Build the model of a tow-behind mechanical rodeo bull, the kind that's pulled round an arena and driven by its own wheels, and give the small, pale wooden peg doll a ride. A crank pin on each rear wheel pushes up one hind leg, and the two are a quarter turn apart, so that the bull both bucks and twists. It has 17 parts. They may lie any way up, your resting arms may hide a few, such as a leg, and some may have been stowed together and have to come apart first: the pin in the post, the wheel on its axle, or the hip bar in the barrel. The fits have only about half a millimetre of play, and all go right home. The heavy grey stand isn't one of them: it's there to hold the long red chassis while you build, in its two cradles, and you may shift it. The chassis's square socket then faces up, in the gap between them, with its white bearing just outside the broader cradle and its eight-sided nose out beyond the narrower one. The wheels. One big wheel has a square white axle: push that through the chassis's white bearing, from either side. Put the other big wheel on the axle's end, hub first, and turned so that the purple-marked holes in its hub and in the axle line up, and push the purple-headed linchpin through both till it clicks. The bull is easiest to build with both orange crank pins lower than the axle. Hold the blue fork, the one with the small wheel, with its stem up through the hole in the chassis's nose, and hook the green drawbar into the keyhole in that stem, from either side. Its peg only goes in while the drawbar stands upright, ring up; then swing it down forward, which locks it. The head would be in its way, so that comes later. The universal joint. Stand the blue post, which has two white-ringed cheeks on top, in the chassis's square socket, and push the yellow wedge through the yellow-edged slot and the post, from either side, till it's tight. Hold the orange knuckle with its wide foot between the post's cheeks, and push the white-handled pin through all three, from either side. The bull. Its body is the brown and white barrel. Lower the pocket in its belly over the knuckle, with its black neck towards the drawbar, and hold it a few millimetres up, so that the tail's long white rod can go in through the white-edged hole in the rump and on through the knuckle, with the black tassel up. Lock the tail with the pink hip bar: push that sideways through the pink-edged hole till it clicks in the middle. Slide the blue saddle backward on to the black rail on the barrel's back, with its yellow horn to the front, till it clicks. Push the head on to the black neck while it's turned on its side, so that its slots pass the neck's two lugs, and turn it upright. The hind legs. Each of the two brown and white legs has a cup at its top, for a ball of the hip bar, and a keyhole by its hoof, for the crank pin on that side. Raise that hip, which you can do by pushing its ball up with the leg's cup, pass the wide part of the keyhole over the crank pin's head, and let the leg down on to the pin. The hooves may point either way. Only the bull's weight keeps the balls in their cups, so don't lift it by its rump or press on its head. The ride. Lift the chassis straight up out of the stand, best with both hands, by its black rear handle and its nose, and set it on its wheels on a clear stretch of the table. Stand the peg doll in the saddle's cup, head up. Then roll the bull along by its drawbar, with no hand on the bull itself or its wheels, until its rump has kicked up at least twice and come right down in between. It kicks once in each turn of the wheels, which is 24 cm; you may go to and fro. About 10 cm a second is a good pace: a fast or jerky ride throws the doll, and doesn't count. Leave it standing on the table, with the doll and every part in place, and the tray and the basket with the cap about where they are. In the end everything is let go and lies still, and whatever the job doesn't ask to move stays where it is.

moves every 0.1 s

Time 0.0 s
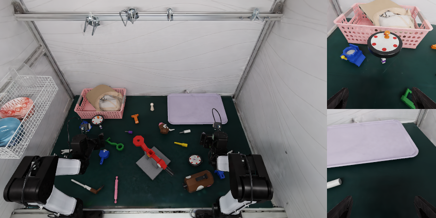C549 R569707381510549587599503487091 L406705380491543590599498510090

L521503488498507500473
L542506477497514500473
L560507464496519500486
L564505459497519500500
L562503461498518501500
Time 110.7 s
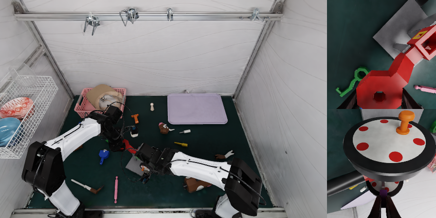C549 R494693344492580559419460542010 L450699359523597508532500405054

R494501503502499499491
R494503503
R494504503
R495505502502499499491
R496505502501499498491
R496505502
R496505502
R495505502
R495505501
R496505502
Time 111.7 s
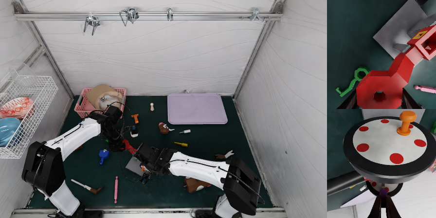C549 R494693344493580560418461542010 L450699359523597508532500405054

R495505501
R495505501
R495505501
R495505501
R495505501
R495505501
R495505501
R495505501
R497504501498499499491
R500503502496500499491
R500502503497500499491
R500500504498501500491
R498500504
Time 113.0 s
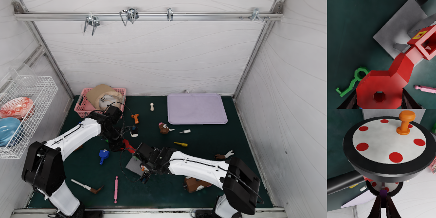C549 R494693344493580559418462542010 L450699359523597508532500405054

R498499504
R498499505
R497499505
R496499505500500501491
R496499505501500502491
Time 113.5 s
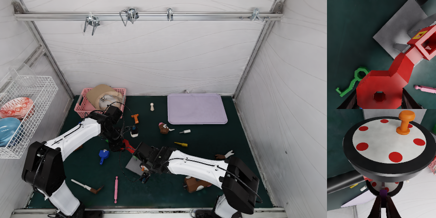C549 R493693344494581558417463543010 L450699359523597508532500405054

R497500505
R497501504
R497501504
R497501505
R497501505
R497501505
R497501504
R497501504
R497501504
R497501504
R497501504
R497501504
R497501504
R497501504
R497501504
R498500503500500501491
R498500501
R498499501
R498498500
R497497500
R496496501
R496496500
R496496500
R496496501
R496496501
R496496501
R496496500
R496496500
R497497500
R497497500
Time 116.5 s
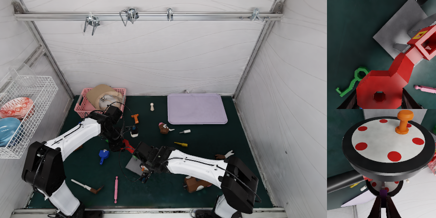C549 R493693344495581558417464543010 L450699359523597508532500405054

R497497500
R497497500
R497497500
R497497501
R498497501
R498498501
R498498501
R498498501
R499498501
R499498501
R499498500
R498498500
R498498500
R499498501
R499498501
R499498501
R498498501
R498498501
